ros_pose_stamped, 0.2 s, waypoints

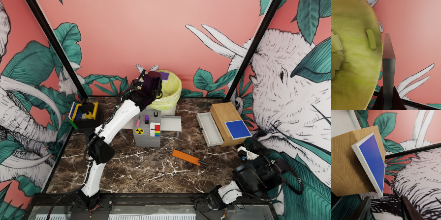R 258 -529 165, 100 6 -7, 8 -25 96, 45. L 532 -13 371, 95 -16 -28, 27 -5 96, 10. Camera -122 -35 904, 63 -3 -77, -1 -100 3
right_pose: {position: {x: 0.2581, y: -0.5289, z: 0.1655}, orientation: {x: 0.565, y: 0.464, z: 0.554, w: 0.397}}
right_gripper: {position: 0.0450}
left_pose: {position: {x: 0.5319, y: -0.0127, z: 0.3710}, orientation: {x: 0.611, y: 0.515, z: 0.391, w: 0.456}}
left_gripper: {position: 0.0095}

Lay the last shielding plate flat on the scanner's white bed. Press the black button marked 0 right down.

right_pose: {position: {x: 0.2533, y: -0.5272, z: 0.1574}, orientation: {x: 0.485, y: 0.524, z: 0.550, w: 0.433}}
right_gripper: {position: 0.0440}
left_pose: {position: {x: 0.5319, y: -0.0124, z: 0.3765}, orientation: {x: 0.606, y: 0.514, z: 0.393, w: 0.463}}
left_gripper: {position: 0.0000}
